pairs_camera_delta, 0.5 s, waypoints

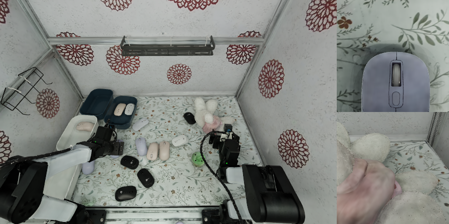R 281 107 787, 18 -58 80, 98 8 -16, 91. L -293 193 827, 2 18 98, 100 5 -3, 83. Camera 796, 0 -64 -77

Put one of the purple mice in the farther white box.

R: position x=+0 y=+0 z=+0 | L: position x=+2 y=+6 z=+13 rotation rx=+0.1 ry=+1.0 rz=+0.4 grip=+1
